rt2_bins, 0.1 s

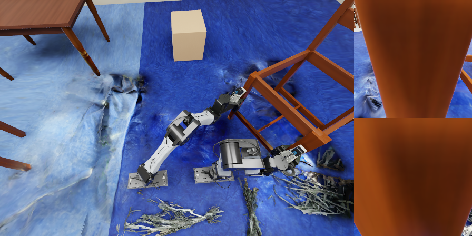R 51 -540 251, 39 -92 -2, -92 -39 1, 50. L 385 -393 238, 44 -90 -5, -90 -44 0, 28. Camera -122 10 957, 49 -2 -87, -7 -100 -2

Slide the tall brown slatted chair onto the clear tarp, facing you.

0 132 130 128 128 128 131 225 130 133 128 128 128 131 255
